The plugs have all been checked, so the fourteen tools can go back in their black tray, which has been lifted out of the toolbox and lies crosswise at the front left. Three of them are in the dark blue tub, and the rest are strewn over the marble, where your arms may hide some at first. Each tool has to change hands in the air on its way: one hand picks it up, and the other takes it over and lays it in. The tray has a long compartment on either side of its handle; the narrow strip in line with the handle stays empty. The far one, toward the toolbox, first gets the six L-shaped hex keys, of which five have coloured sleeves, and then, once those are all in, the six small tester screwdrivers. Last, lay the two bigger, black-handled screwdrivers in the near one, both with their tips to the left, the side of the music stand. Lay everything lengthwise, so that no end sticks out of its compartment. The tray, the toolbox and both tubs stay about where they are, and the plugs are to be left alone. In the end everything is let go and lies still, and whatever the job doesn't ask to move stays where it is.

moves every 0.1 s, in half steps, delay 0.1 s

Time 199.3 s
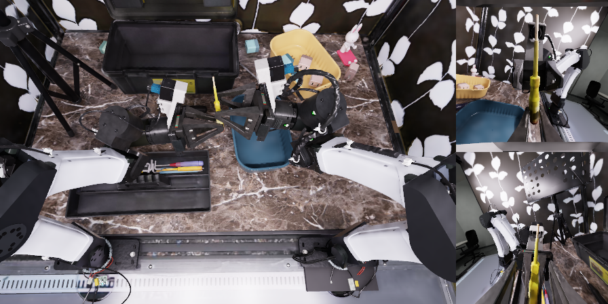C567 R498601317402482502496529596049 L503613313599484505499465406014

R500468500507508507500 L497442507521492488490
R502468498507506507500 L497442507523492488490
R501466496509506508500 L497440507523492488490
R501466496509506508500 L497440506523494488490
R503468494509504508500 L495448503520494490490
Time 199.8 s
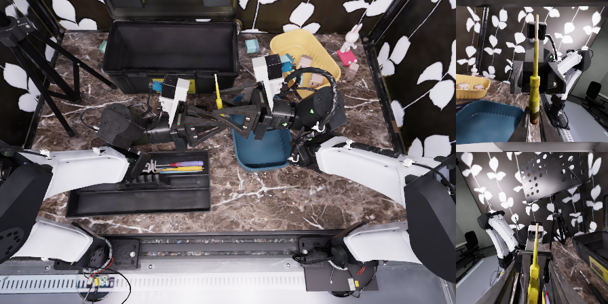C567 R498600318402482503497530595049 L504611314598484506500466406014

R503476496507504505500 L496468501516496493490
R502488498506502503500 L498486500509498496490
R500494500 L500494500
hold
hold
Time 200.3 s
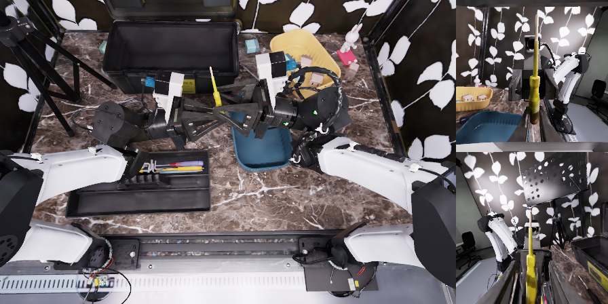C567 R498597317402480504499527596049 L503605314598479506501474403014

hold
L500504502
L500504502
L500506502
L500506502
L500506502
L502506502
L502506500
L500504500
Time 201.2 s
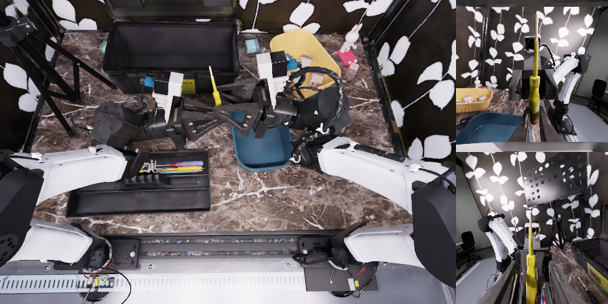C567 R498596317402479504499526597049 L503605314598479506501475403014

hold
hold
hold
R500502500498500500460
R500502500498500500460
R500502500498500500470
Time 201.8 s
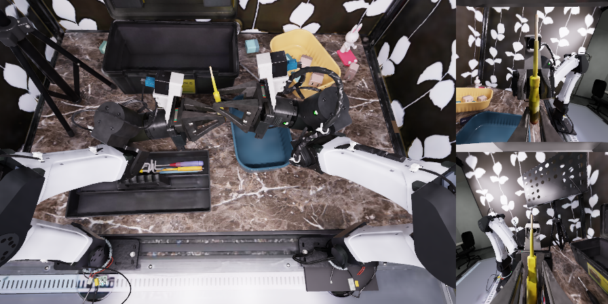C567 R498596317402479504499526597022 L503605314598479506500475403014

R500502500498500500487
R500502500498500500487
R500502500498500500487
L500502498500500500522
L500502498500500500522
L500502500500500500518
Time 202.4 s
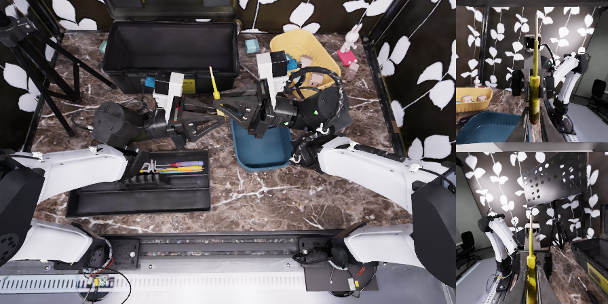C567 R498596317402479504499526597013 L503605314598479506500474403026

hold
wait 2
R504530499501500496490 L472508499499494504500
R507556495502498492490 L443516499499488506500
R507556495500498492490 L445516498499490506500
R490568498503498482490 L440504495500484508500
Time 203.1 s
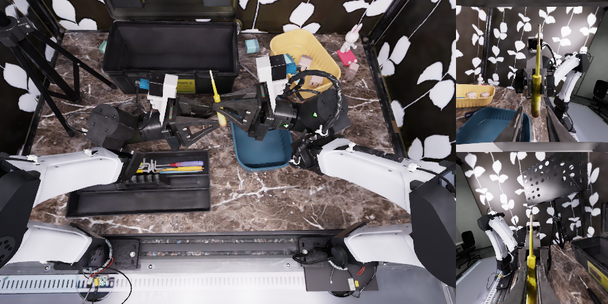C567 R498599317402481504498527596013 L499607315598481509504473404035

R474570497508498477490 L436502492500478512500
R462580497508498471490 L426504492497472516500
R450588495506496467490 L420504493497468518500
R445586502507498465490 L420514495490468520500
R450574507508500467490 L427524496486470522500
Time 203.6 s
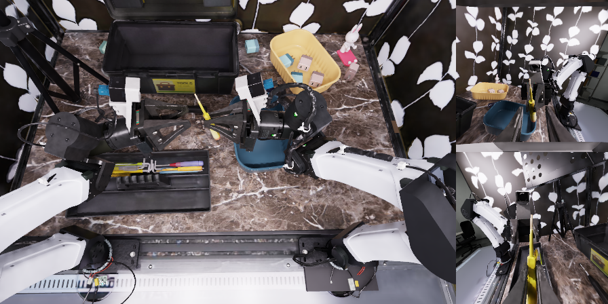C567 R492611314400494500498525597013 L485602313596484524521477405035

R448574506509502465490 L428524494483470523500
R446578506509502463490 L426530492479470525500
R450574505509500465490 L430528491479472523500
R450578505507500465490 L429520488482472521500
R451578503507500463490 L425514486482472521500
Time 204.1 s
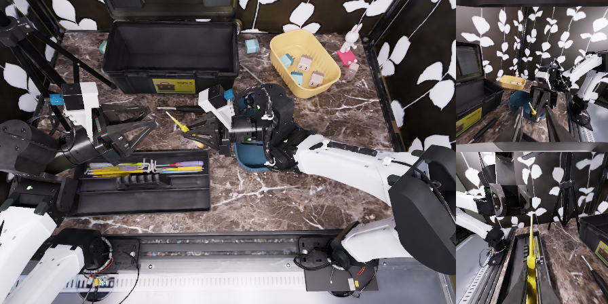C567 R481622313401514498500520598013 L468601311588496547545478413035

R455570502506500467490 L430512485484474519500
R457568500509500465490 L430510481484476519500
R459568502509500463490 L429512476482476521500
R463560503509498465490 L435514477482480517500
R465562501507498463490 L436514473482478517500
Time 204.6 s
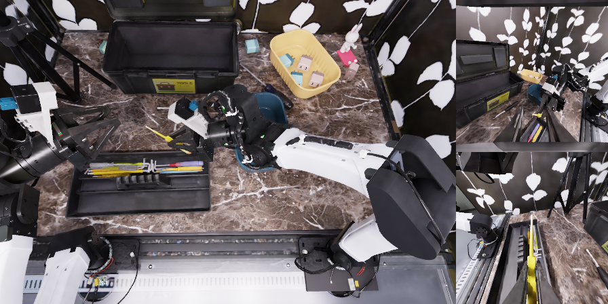C567 R471633312406534497503516599013 L451598311574508567567482428035

R467564500508498459490 L439516470482478519500
R475556501505498464490 L454514473485484515500
R478558500505496462490 L454520475485484515500
R480562498506496456490 L450526476483480515500
R476564497507496452490 L437524480484472519500
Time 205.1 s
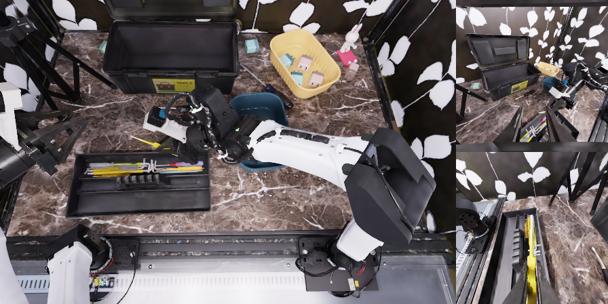C567 R463640312415553498504511599013 L436599309557523579582486445035

R477564494508494449490 L439526480484468521500
R487566493506494446490 L449536480483468525500
R497564495507494444490 L450538482481464525500
R509556496504496456490 L468528488486476520500
R513552494502496456490 L476528489484472517500
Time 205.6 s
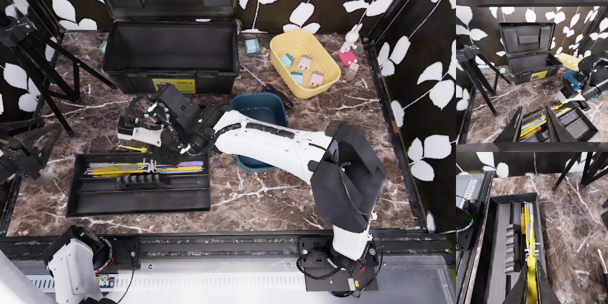C567 R455647311432573499502504600013 L423603307533537587594494467035

R511552496503496452490 L477534492482466517500
R498546500505494454490 L485538491485470513500
R501548496502494456490 L487540493491478506500
R514546492499496463490 L482530497494484501500
R519544496497498473490 L484530501494490499500
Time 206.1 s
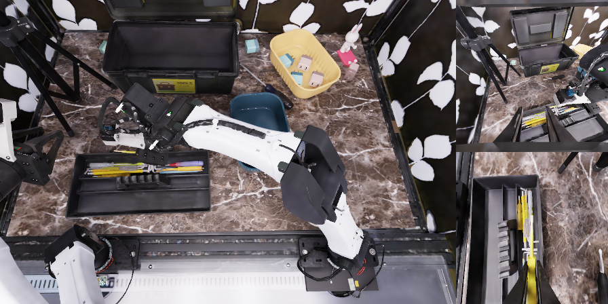C567 R452651312449586501501499600013 L421608306517545588598501480035

R521540496497498481490 L490522498
R511534498498498487490 L492524498
R504528499498498491490 L494520497
R502530498497496493490 L498518498
R503530496497496495490 L501516496
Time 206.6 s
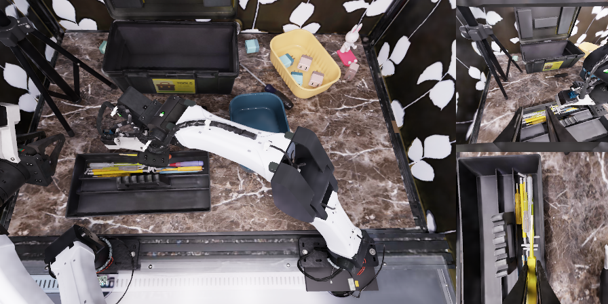C567 R454654311456590502501499600013 L419612306515547587599500483035

R505532497 L501520496
R505530497 L501516496
R505530497 L500510498
R503526496 L500504498
R503526496 L500504498
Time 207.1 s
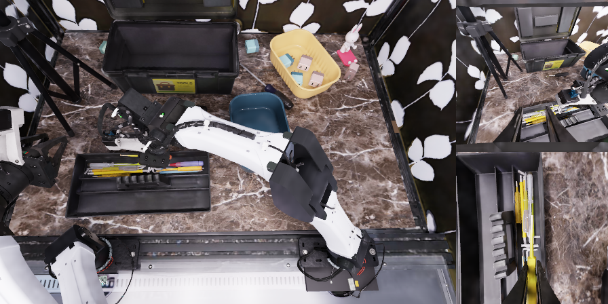C567 R454655311457590502501499600013 L419614306515547587599500483035

R505526497 L500504498
R505524497 L501504496
R503522496 L500504498
R502512498 L500504498
hold
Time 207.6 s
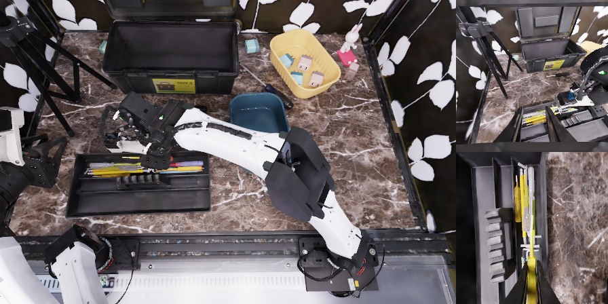C567 R454659311458591501500499600013 L419614306514547587599500484035

hold
R498496500
R500496500
R500496500
R500496502
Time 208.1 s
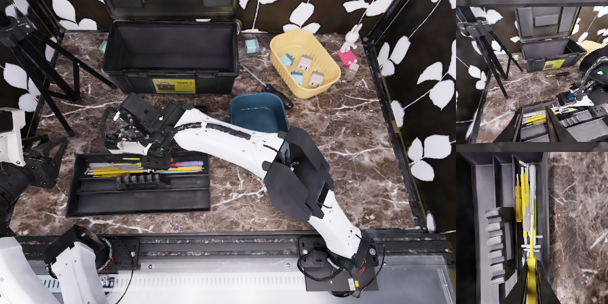C567 R454659311458591500499500600013 L419615306514547587599501484035

R500496502
R500496502
R500496502
R500496502
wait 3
R500496500
R500496500
hold
hold
R495518503
R493540505
R493554503
R500568500
R505566497
R502552498
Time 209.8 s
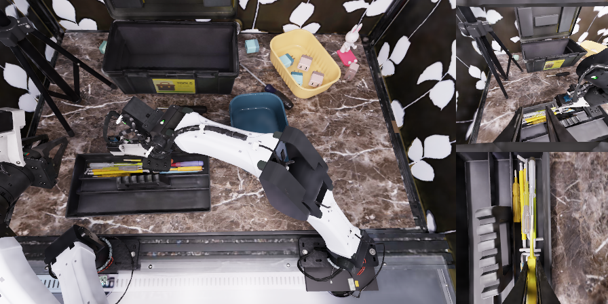C567 R454664311458591500499500600013 L419615306514547587599501484035

R498536500
R498528502
R500526500
R502526498
R505524497498500498514
